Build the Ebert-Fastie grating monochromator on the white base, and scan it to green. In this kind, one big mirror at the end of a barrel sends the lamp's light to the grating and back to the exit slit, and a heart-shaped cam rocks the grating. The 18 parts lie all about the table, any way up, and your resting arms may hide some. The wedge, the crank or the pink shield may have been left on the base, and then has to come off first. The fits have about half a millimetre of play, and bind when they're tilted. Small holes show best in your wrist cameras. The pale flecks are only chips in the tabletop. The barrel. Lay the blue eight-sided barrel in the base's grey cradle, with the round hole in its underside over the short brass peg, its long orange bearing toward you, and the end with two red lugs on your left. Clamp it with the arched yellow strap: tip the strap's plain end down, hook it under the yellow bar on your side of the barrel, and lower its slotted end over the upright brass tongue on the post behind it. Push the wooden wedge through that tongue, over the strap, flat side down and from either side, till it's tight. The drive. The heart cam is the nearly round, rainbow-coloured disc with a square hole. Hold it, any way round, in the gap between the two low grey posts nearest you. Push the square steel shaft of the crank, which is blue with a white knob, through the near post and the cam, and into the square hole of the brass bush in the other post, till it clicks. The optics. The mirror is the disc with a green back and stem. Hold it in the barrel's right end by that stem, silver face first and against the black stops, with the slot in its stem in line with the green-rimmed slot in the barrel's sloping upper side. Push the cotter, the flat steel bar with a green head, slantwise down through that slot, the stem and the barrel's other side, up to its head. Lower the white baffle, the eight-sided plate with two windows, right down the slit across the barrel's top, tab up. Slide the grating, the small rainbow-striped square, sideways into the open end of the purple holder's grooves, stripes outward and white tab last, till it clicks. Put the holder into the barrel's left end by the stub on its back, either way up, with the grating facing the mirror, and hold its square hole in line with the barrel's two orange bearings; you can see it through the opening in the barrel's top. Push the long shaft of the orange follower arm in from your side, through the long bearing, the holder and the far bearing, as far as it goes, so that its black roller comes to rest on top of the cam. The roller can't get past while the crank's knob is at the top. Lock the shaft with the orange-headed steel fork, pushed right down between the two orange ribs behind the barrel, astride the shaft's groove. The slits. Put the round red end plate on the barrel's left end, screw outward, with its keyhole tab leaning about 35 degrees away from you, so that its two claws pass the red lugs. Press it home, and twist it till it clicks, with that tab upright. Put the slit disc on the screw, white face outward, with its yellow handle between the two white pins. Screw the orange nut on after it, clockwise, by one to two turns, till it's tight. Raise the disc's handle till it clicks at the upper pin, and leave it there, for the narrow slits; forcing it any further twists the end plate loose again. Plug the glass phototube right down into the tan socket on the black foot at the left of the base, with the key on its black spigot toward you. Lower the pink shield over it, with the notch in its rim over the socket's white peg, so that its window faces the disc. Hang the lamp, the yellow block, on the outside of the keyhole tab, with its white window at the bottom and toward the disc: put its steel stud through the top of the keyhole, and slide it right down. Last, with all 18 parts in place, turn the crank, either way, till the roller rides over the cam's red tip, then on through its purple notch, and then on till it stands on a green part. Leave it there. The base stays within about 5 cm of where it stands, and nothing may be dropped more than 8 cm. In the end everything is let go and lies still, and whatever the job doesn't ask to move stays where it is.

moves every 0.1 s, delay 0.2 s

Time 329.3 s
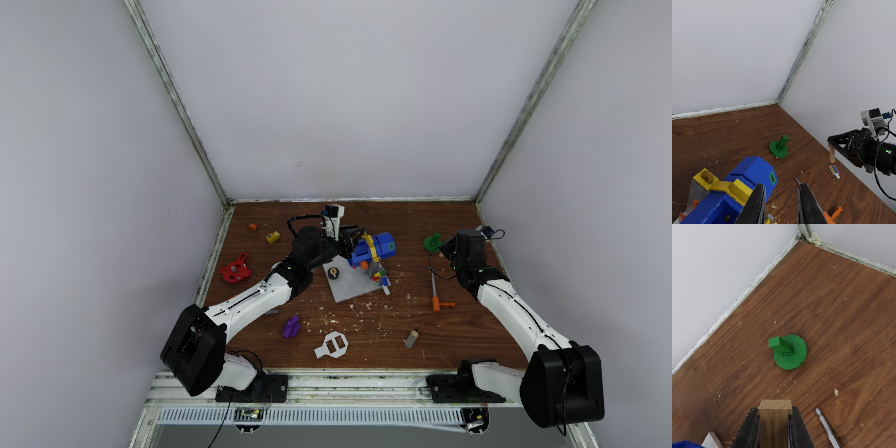C550 R593681378526556579568547444019 L517654371575510565563460433023

R472467519513495504490
R472466518513496505490
R469465516513495506490
R460462518514493507490
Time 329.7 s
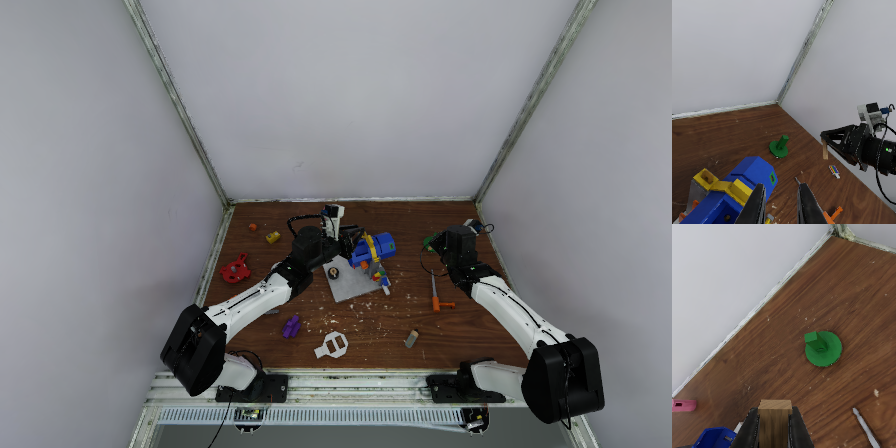C550 R583677383518551584570554453019 L517654371575510565563460433023

R471466515513495506490
R470466513513495506490
R467465512513495507490
R458462512514493508490
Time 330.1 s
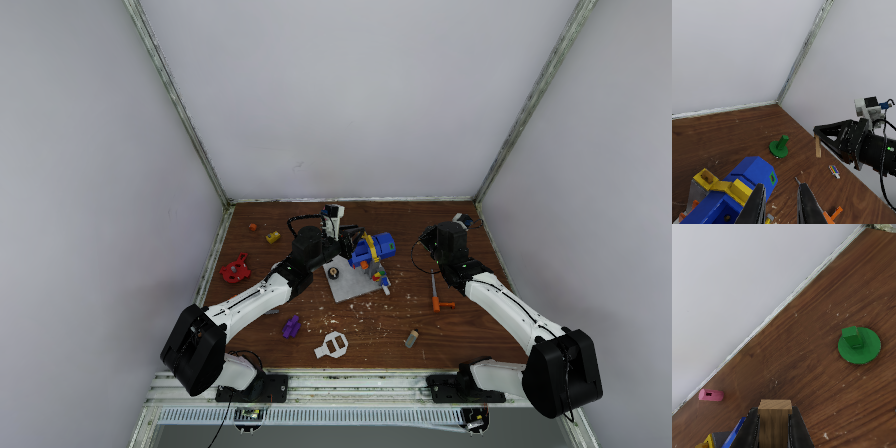C550 R574672386510545589570560461019 L517654371575510565563460433023

R468465511512495507490
R469465509512495508490
R467464507512495508490
R458462506513493509490
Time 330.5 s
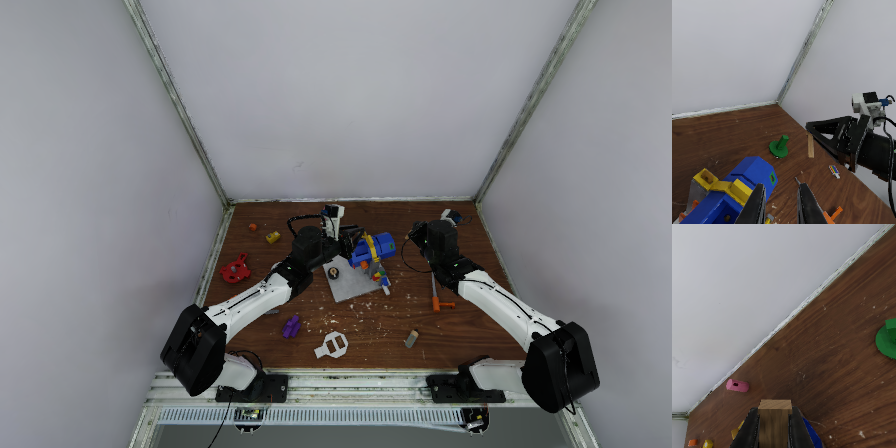C550 R563667388501540592569566470019 L517654371575510565563460433023

R468466506511495508490
R468466505511495509490
R467466503511495509490
R462465502511493510490
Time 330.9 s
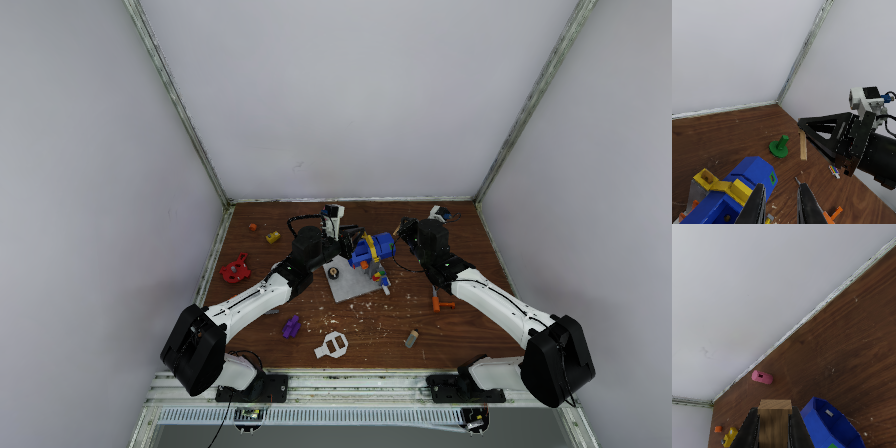C550 R553663388493534594566572479019 L517654371575510565563460433023

R467466501511494509490
R473468502510495509490
R476471502509496508490
R477473501508496507490
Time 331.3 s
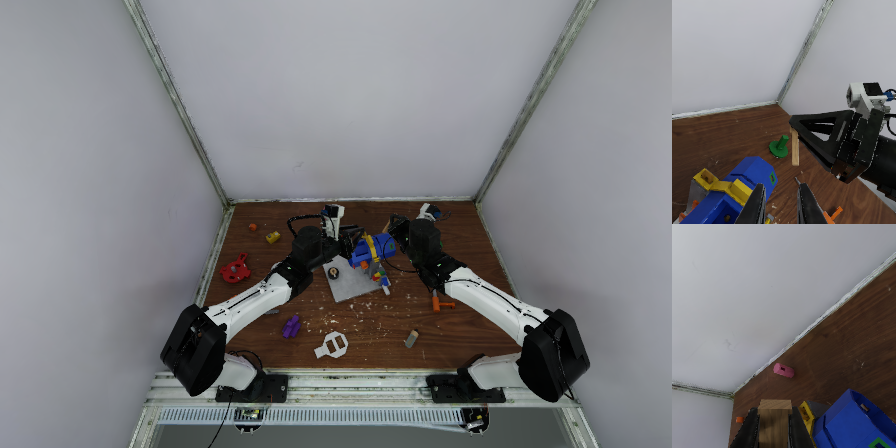C550 R543659388485528595563577487019 L517654371575510565563460433023

R480474501508496507490
R483475501507497506490
R485475502507498506490
R485476501507497506490
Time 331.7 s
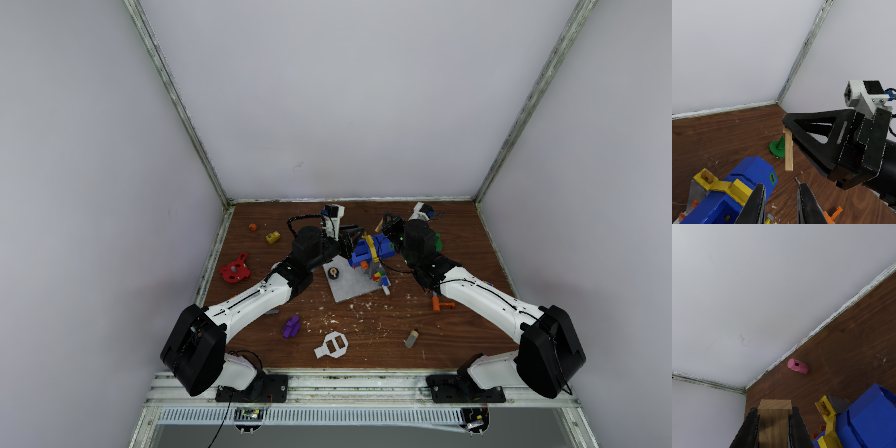C550 R537657388481525595560579491019 L517654371575510565563460433023

R485477501507498505490
R486478501507498505490
R488479501506498505490
R491479501506498504490
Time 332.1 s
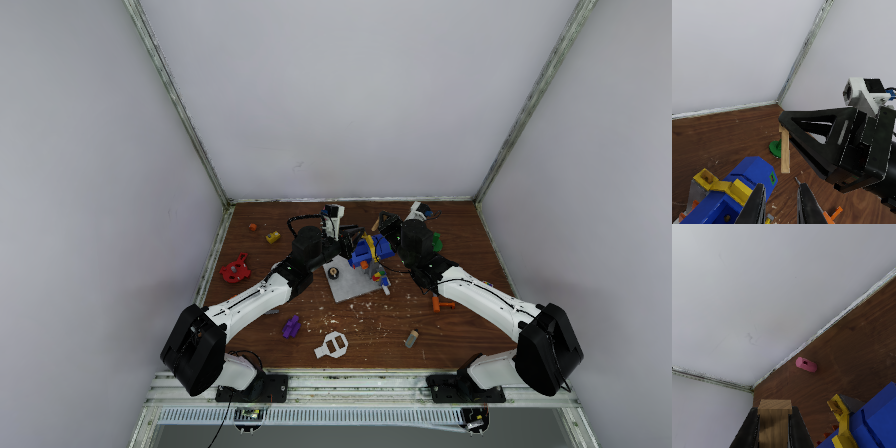C550 R534655388478523595558581494019 L517654371575510565563460433023

R494479501505499504490
R494480501505499504490
R494480501505499504490
R494481501505499503490
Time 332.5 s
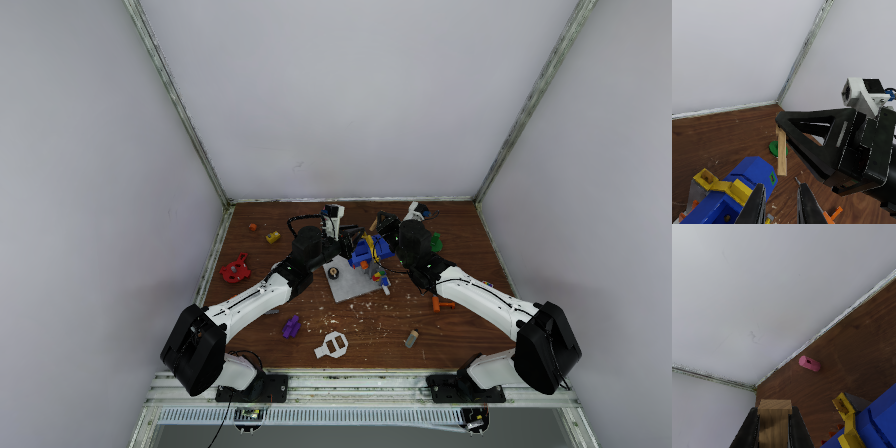C550 R533655388477522595558582495019 L517654371575510565563460433023

R494481501505499503490
R494481501505499503490
R494481501505499503490
R494481501505499503490
R494481501505499503490
R495483501504499503490
R498489501503500502490
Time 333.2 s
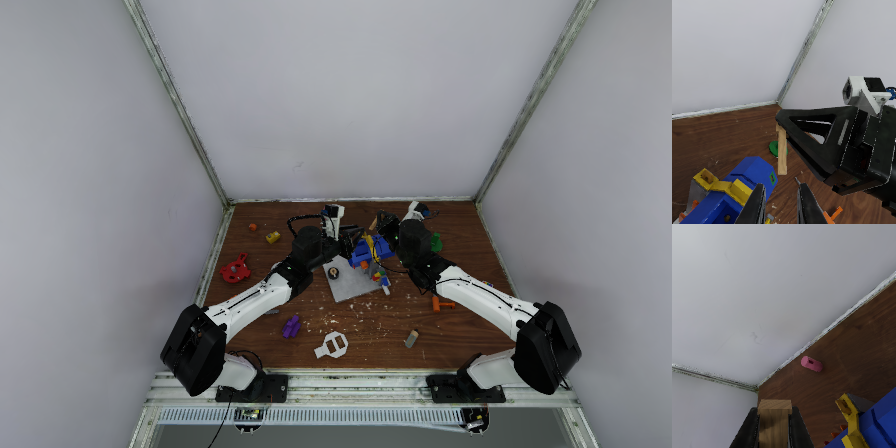C550 R533653388477521595557582496019 L517654371575510565563460433023

R499496500
hold
hold
hold
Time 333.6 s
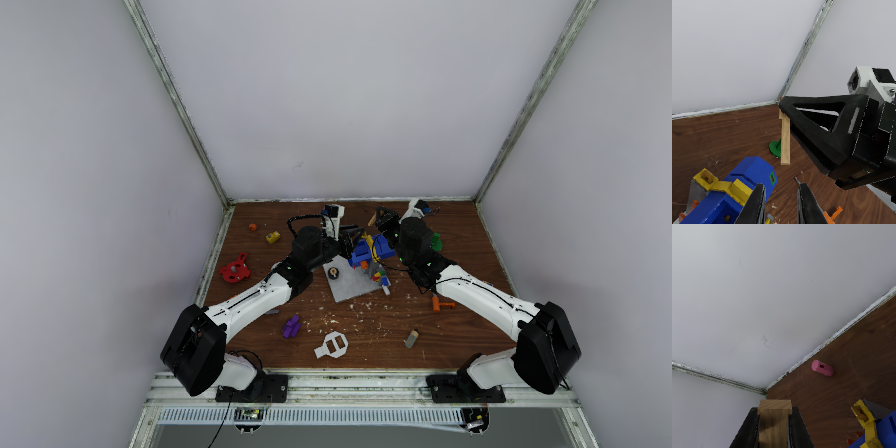C550 R532650388476517596555584499019 L517654371575510565563460433023

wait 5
L504500504
L509500507
L514499510501501499500
L514496511
L509493508502501498500
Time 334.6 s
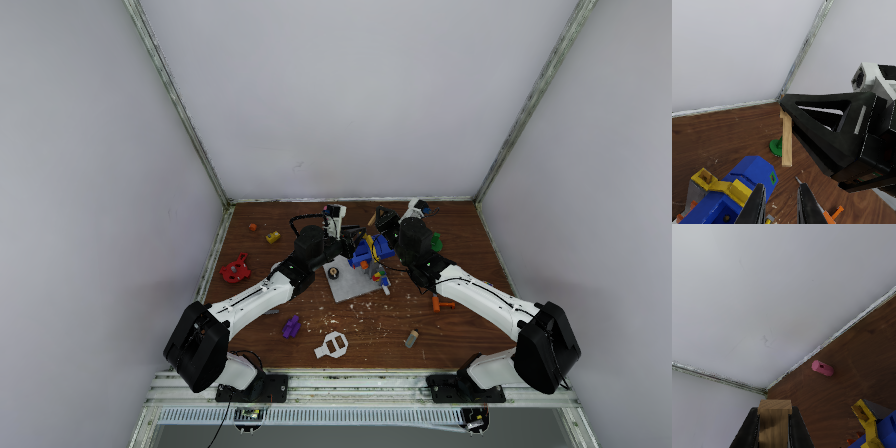C550 R532650388476517596555584499019 L519656372576511564563460433023

L507491507
L507491506
L508492507
L508495507
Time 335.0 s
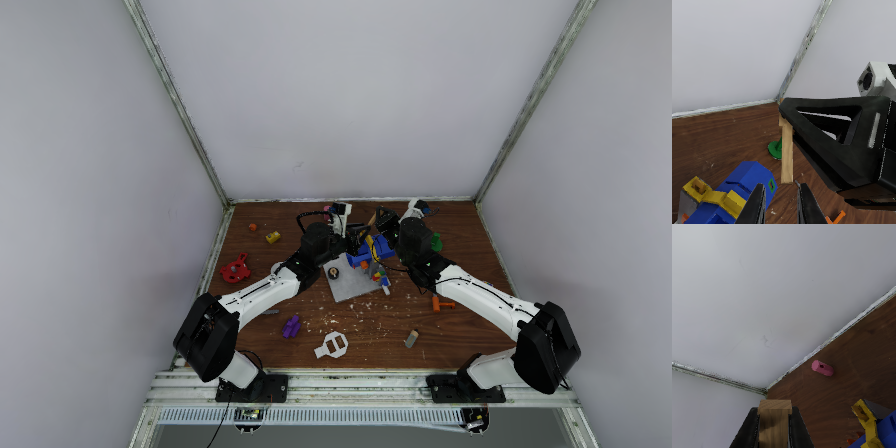C550 R532650388476517596555584499019 L522656375576511564562460432023

L506496506
L505495506
L506494506
L506494505
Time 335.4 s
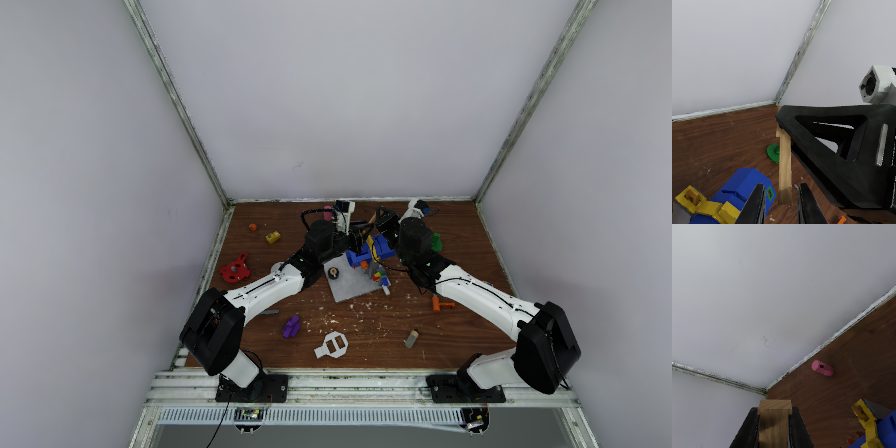C550 R532650388476517596555584499019 L524656377577511563562460432023

L504494503
L501495502
L500494502
L500494502
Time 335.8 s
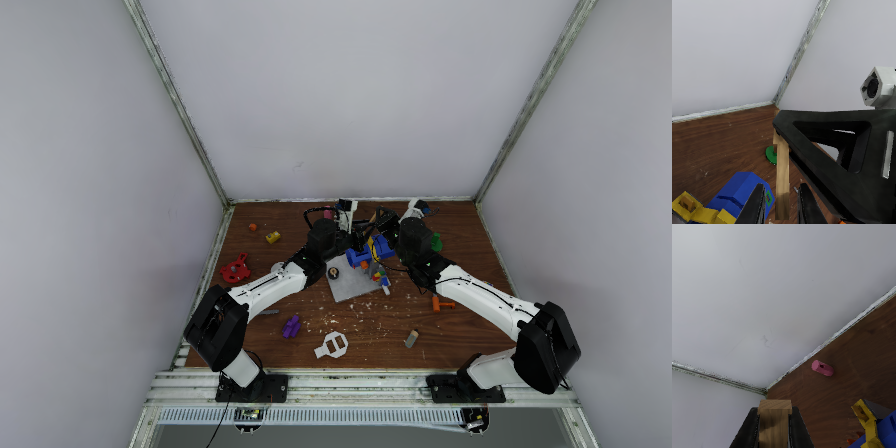C550 R532650388476517596555584499019 L526656378577511563561460432023

L500494502
L499495502
L499495502
L500496502
L500496502
L499496502
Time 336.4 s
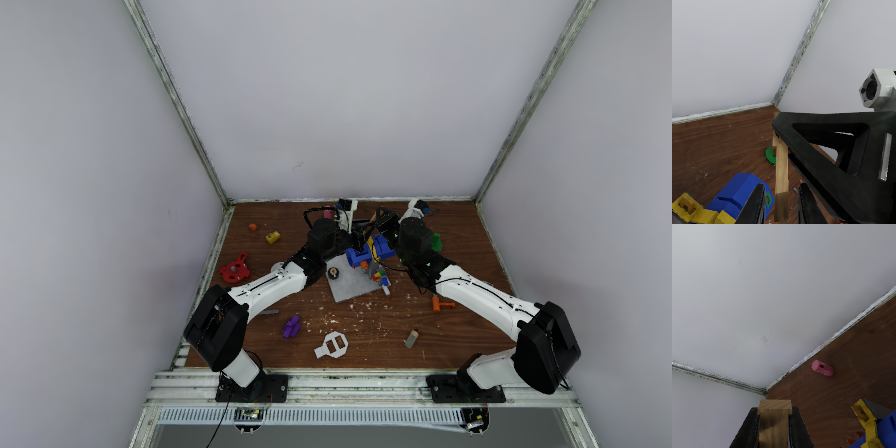C550 R532650388476517596555584499019 L526656378577510563561460431023

L500497502
L499497502
L499497502
L499497502
L499497502
L499497502
L499498501
L499498501
hold
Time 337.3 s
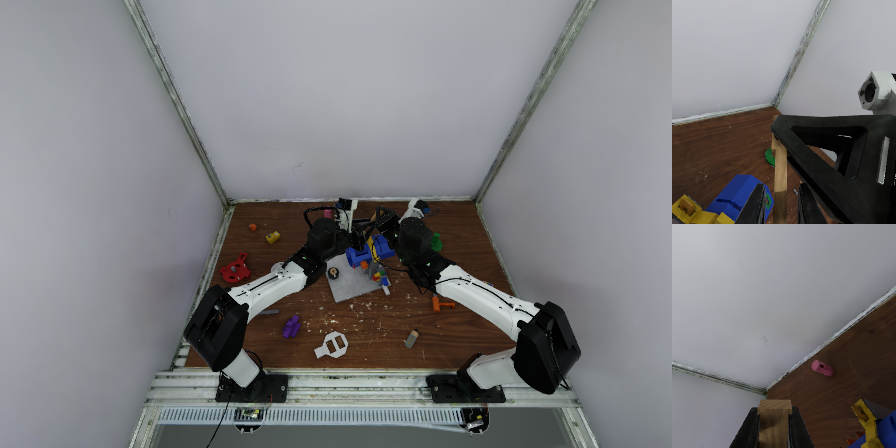C550 R532650388476517596555584499019 L526655378577509563561461431023

L499500501500500500477
L499500501500500500477
L500500501500500500492
L500500501500500500494
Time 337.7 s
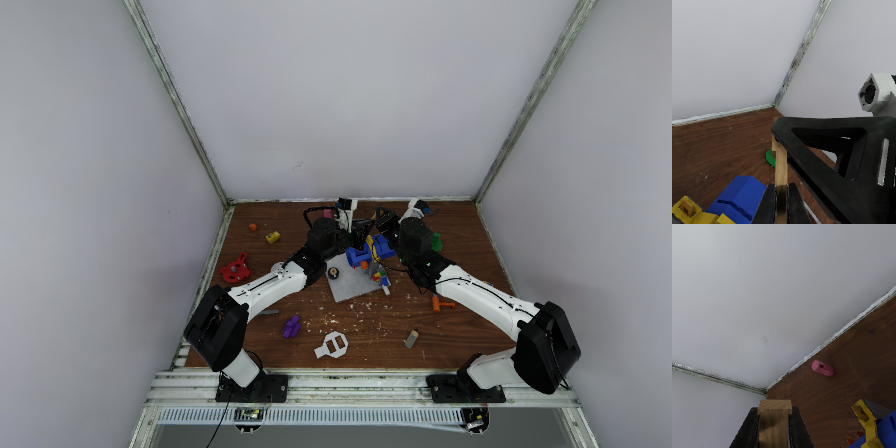C550 R532650388476517596555584499019 L526655378577509563561461432008

L500500500500500500494
L500500500500500500494
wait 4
R500501500500499500514
R500501500500499500509
R500501500500499500506
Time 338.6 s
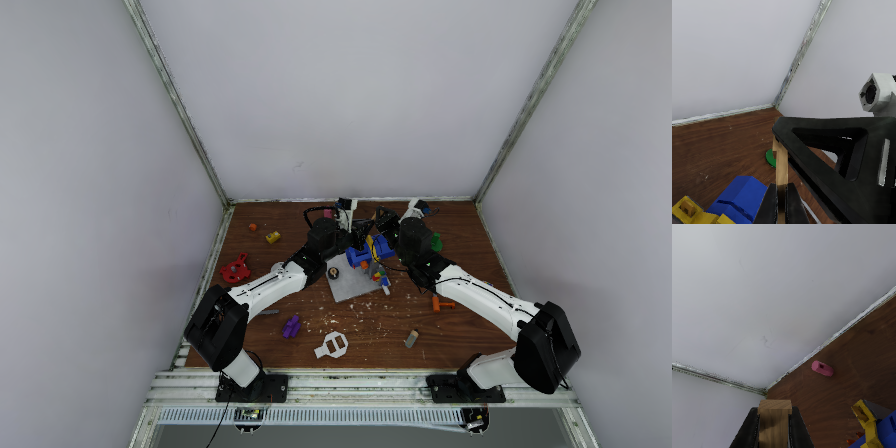C550 R532650388477517596555584499020 L526655378577509564561461432007

hold
hold
hold
hold
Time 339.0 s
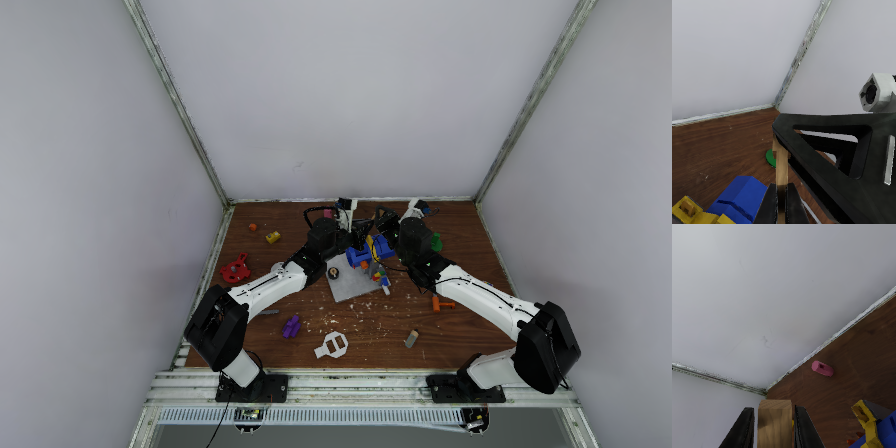C550 R532650388477517596555584499028 L526655378577509564561461432007

hold
hold
hold
hold
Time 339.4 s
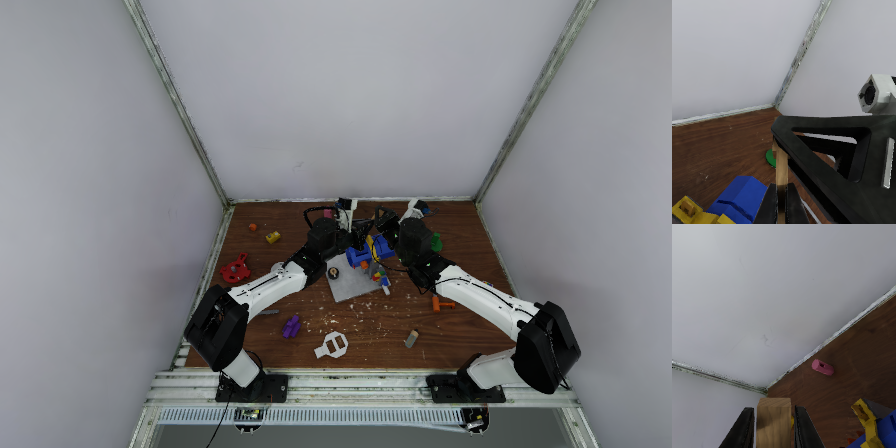C550 R531650388476517596555584499028 L526655378577509564561461432007

R503498491
R505497481
R508494473
R509490468
R510485468504498498500 L492486498495501495494
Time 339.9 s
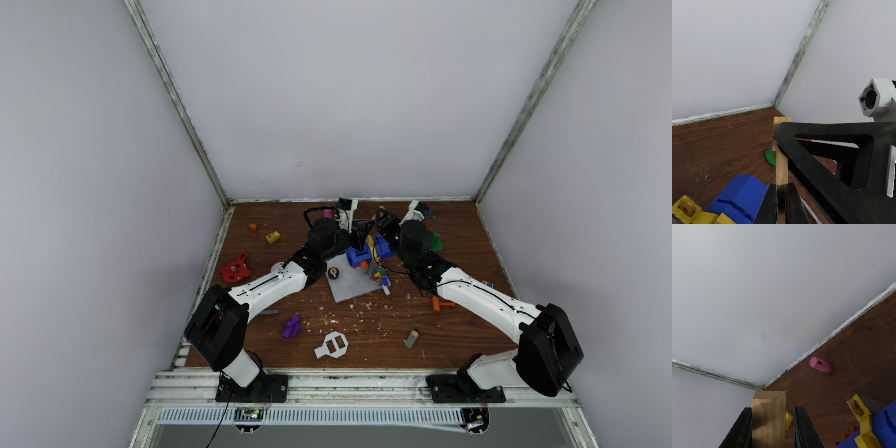C550 R532651385475517595555584499028 L526655378577510563561461431007

R511483469506494496500 L486473494489502490494
R508488479505495496500 L487474493490502491494
R503485487509492495500 L486469491487503488494
R500484494512489493500 L488470490483504486494
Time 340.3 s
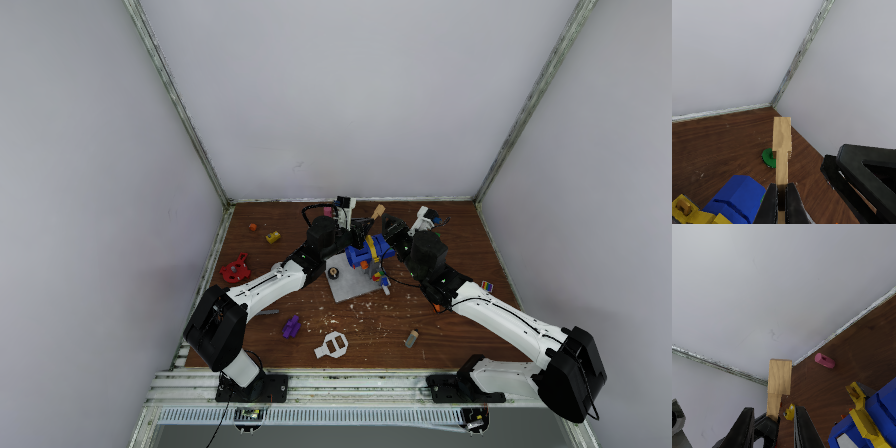C550 R535646376472512595555583505028 L525652379577509563560455434007

R499481495515486491500 L489472491478505485494
R501471494519485491500 L488472490476506484494
R498464490522485491500 L489473489476506484494
R497464488524484491500 L489475487475507484494
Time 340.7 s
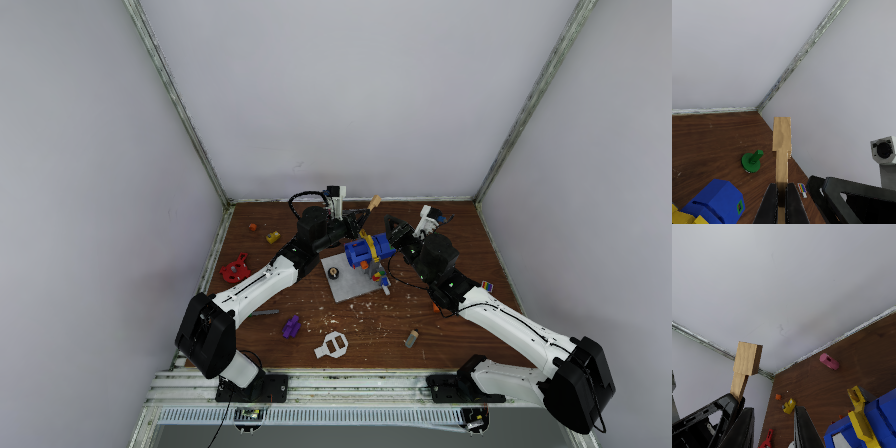C550 R536644374463506593559579518028 L522642378579506561551439440007

R496467487524485490500 L490477487474507484494
R498469487525486490500 L489477486474507484494
R497470485525488489500 L489476486474507484494
R498470483526488489500 L489476485474507485494
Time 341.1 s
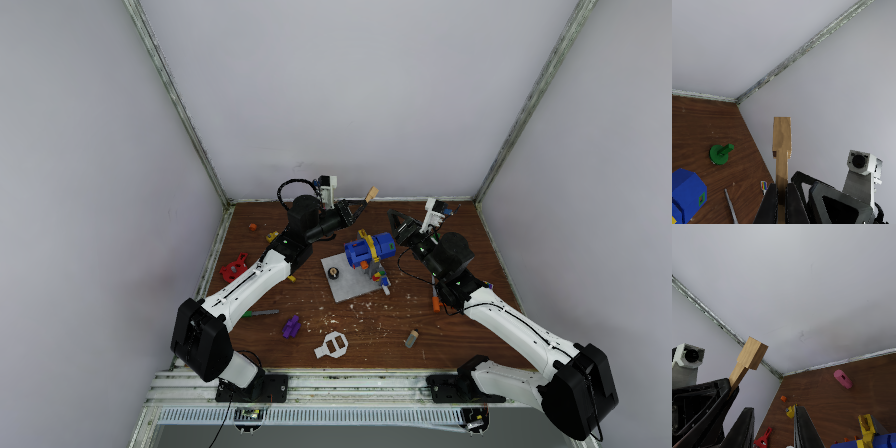C550 R537636373452492587562567540028 L519633377582505557537420453007

R498471482526489488500 L490475484473507485494
R499472482526490488500 L490477483473507485494
R497474483526491488500 L491478483473507486494
R496477483525492488500 L491480483473507486494
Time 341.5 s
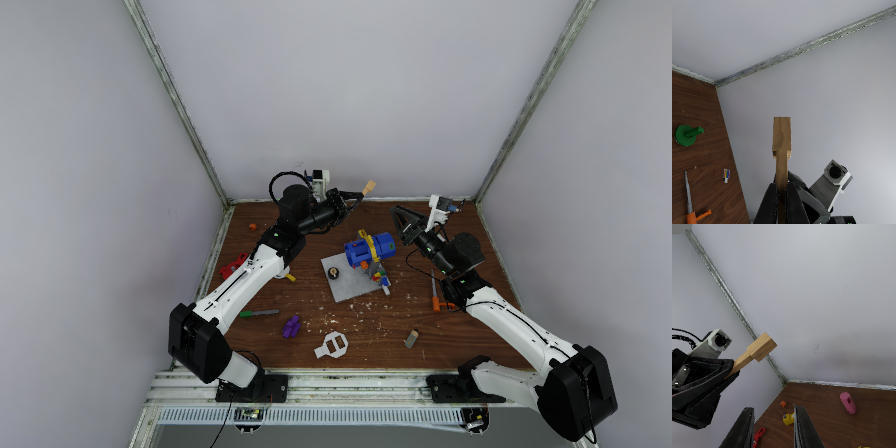C550 R537630370441480578563549560028 L516625376585504552522407472007

R492479488524493488500 L492480484472508487494
R488481494523494487500 L492482484472508487494
R485484501517496491500 L496488486476507489494
R487481503512497495500 L499496488480506492494
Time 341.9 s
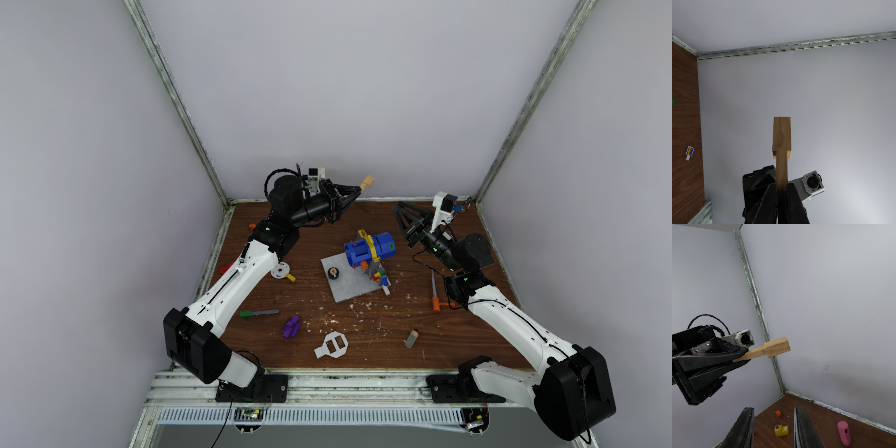C550 R536624367433469567562526574028 L514617374588503547507400493007

R490481502508499498500 L501502491484505495494
R493483503505500499500 L501502493487504497494
R492485504 L502501494490503497494
R491488505 L502502495491503497494
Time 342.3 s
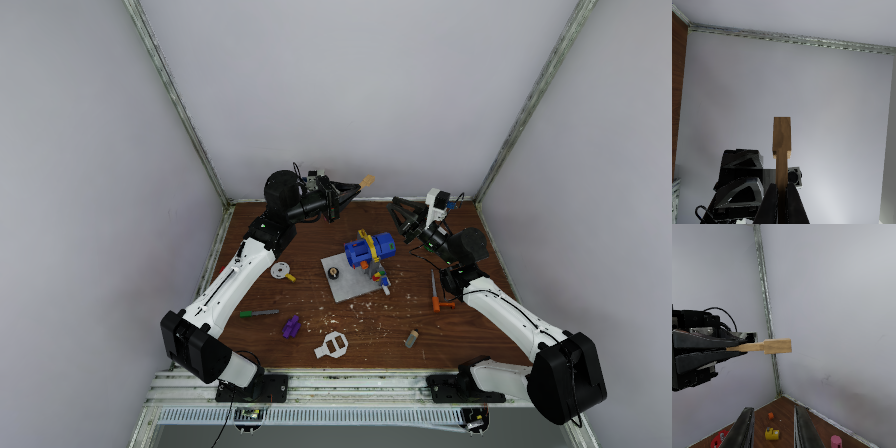C550 R533622368429467562561514578028 L514614372590502543498400509007

R490490506 L503504496490503498494
R492492505 L502504497492502499494
R495493505 L502504498494502499494
R498494504 L501506498495502500494
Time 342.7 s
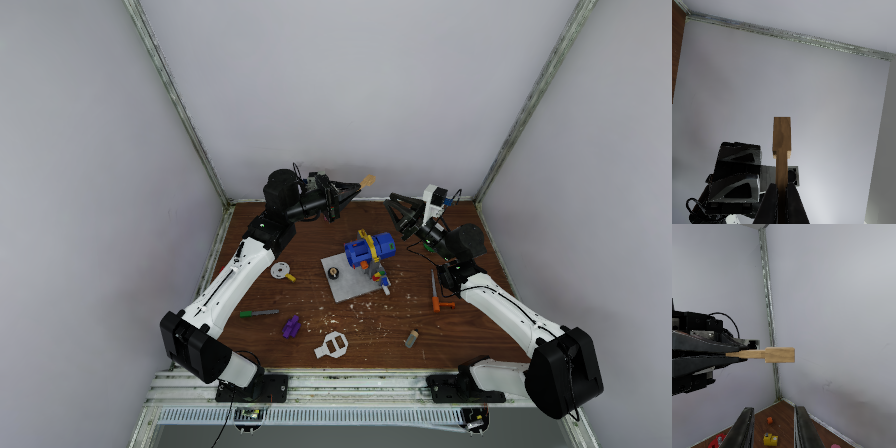C550 R531620369428466560561512579028 L514613371591502542494401516007

R499495504 L501507498496502501494
R499495504 L501507498496502501494
R499495504 L501507498497502501494
R499495504 L501507498497501501494
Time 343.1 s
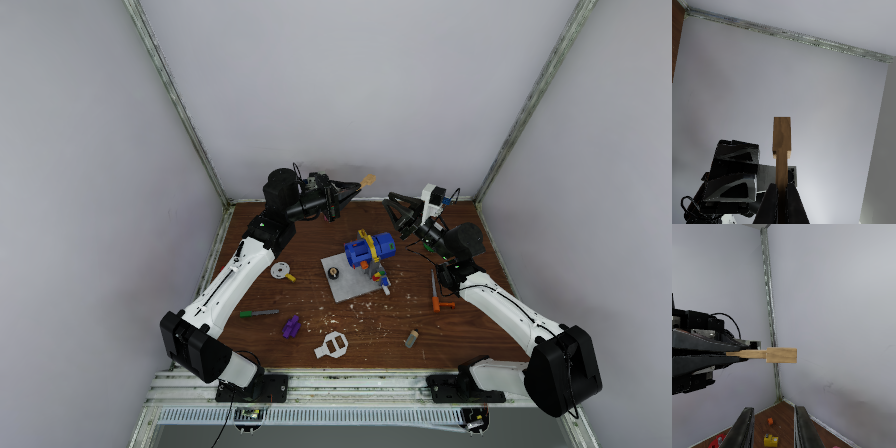C550 R531620369428466560560511579028 L514613371591501542493402517007

R499495504 L502507498497501501494
R499495504 L501507499497501501494
R499496503 L501507499497501501494
R499499503 L501507499497501501494
R499501502 L501507499497501501494
L501507499497501501494
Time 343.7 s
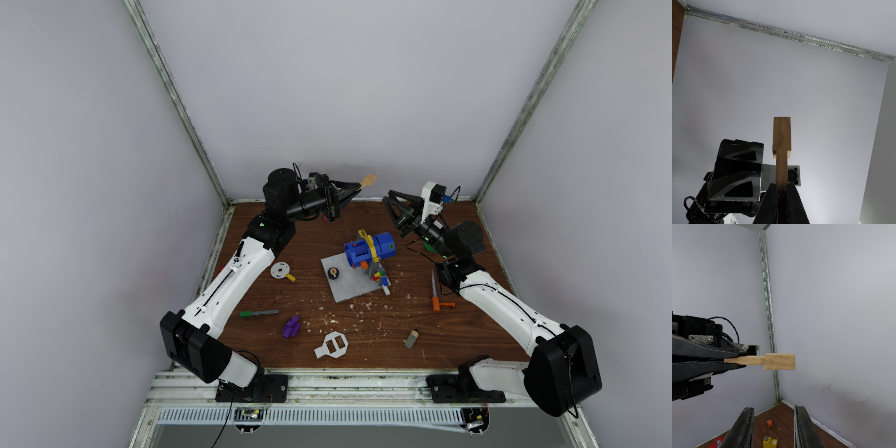C550 R530619370428466561561512578028 L514613371591501542493402518007

L501507499497501501494
L501507499497501501494
L501507499497501501494
L501506499497501501494
L500505500
